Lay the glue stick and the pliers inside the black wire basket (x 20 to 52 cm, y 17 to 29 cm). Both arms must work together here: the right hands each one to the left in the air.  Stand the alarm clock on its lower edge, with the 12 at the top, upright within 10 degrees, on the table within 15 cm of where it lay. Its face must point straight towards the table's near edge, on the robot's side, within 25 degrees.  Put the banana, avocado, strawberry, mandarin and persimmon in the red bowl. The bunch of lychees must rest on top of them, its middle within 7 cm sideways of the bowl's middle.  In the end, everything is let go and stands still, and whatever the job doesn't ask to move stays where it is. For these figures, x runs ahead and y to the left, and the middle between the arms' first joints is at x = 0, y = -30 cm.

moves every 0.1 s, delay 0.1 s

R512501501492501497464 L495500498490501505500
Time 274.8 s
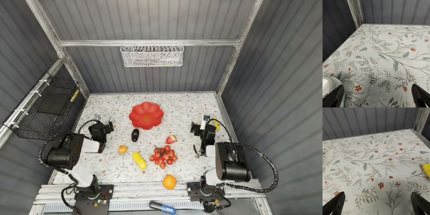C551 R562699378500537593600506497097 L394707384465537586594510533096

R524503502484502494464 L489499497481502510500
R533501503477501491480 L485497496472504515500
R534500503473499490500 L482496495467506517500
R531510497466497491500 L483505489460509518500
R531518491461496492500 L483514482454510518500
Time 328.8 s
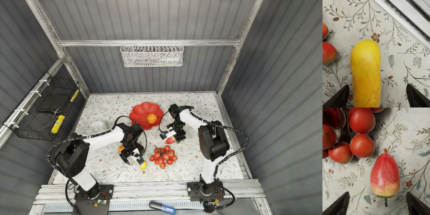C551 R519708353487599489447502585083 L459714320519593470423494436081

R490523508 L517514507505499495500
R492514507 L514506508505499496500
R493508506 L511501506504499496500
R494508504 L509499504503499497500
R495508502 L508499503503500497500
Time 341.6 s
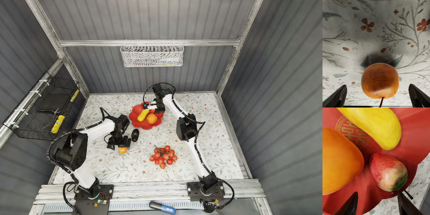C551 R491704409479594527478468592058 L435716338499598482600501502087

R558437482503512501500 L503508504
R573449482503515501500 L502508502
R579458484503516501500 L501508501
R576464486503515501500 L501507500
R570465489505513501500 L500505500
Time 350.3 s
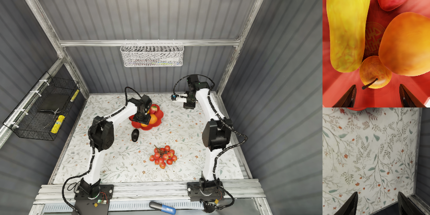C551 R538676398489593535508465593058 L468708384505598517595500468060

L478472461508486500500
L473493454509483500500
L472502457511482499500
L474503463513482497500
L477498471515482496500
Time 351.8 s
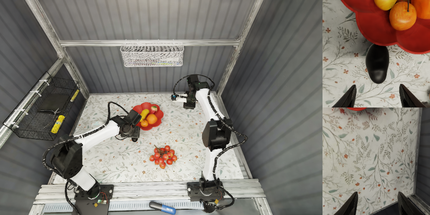C551 R538676398489593535508465593058 L453702358501594533600501495060

L500498500
hold
hold
hold
hold
L501514505500500500526
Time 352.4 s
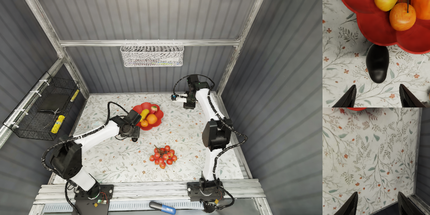C551 R538676398489593535508465593058 L453702358501594534600501495060

L501528510500501500526
L501540514500501500514
L502547517
L502541517
L503533516
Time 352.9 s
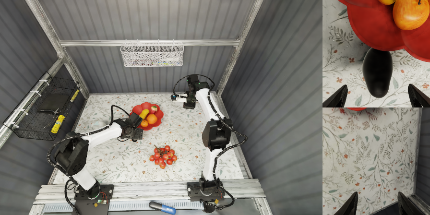C551 R538676398489593535508465593058 L453712360500594534600501495085

L503520512
L502513508
L500510505
L500510502
L499510501
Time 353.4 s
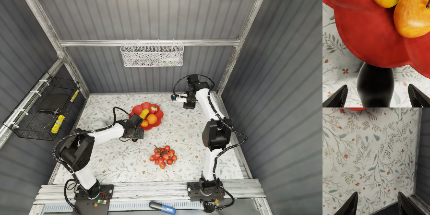C551 R538676398489593535508465593058 L455716364502593536600500495085

L498511500497501501500
L498509500497501501500
L500505500
hold
hold
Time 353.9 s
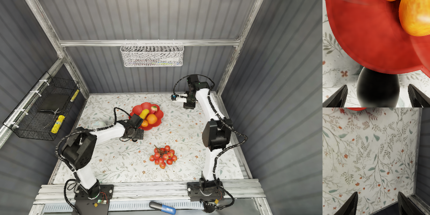C551 R538676398489593535508465593058 L454718364501594534600501494085

hold
hold
hold
hold
hold
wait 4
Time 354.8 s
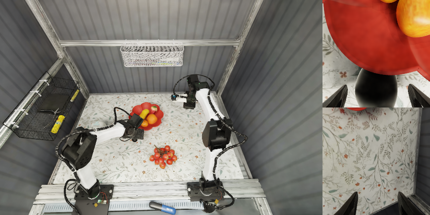C551 R538676398489593535508465593058 L454718364502594534600501494085

hold
L499500499500500500460
L500500499500500500460
L500500499500500500460
L500500499500500500460
L500500499500500500460
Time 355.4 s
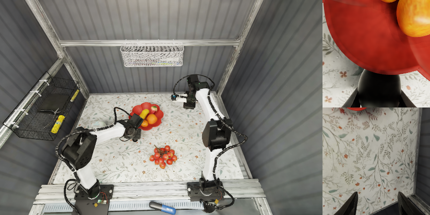C551 R538676398489593535508465593058 L454718364501594534600501494044

L500500499500500500460
L500500499500500500460
L500500500
L499500499
L499500499
L500500500
L500492495
L500484491
L499469490500502500490
L500454491501504499490
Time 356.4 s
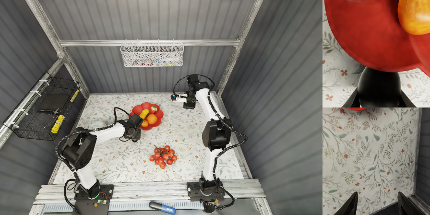C551 R538676398489593535508465593058 L454717363501594533600501494044

L501445503501508499490
L502444512500512499490
L500453525498516500490
L495463532496518502490
L494478545495522503490
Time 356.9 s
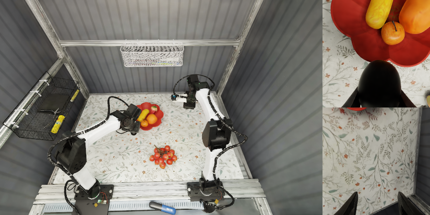C551 R538676398489593535508465593058 L455697368506593535599499484044

L495491553494525503490
L497501557495527503490
L498505559497528502490
L501510555498528501490
L502513551499527500490
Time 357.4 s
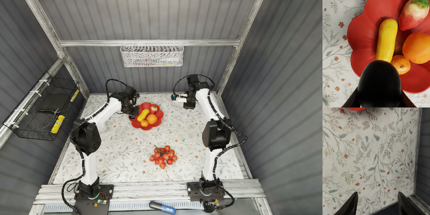C551 R538676398489593535508465593058 L453693395512594531592502460044

L503520542499525499490
L503525534499523499490
L505531519499518499490
L506535510499513499490
L507530503499509498490
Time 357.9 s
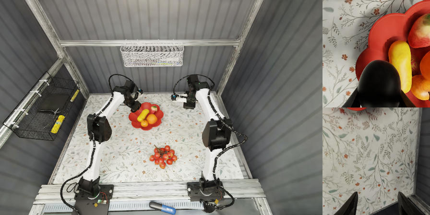C551 R538676398489593535508465593058 L452702411518594528579502439044

L507526506501506497490
L507519507501504497490
L505514506501502498490
L505509505
L504507504
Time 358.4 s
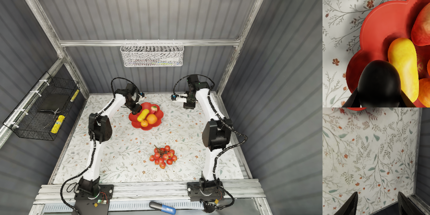C551 R538676398489593535508465593058 L453708411520594526576502435044

L504507503
L503507502
L503508501
L502507500
L501505500
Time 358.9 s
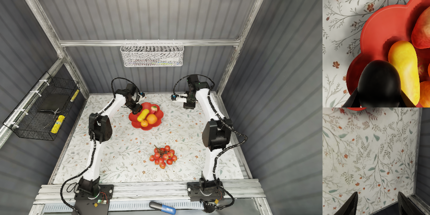C551 R538676398489593535508465593058 L454708412521594527576502435043

hold
hold
hold
hold
L500499500500500500516
L500499500500500500516
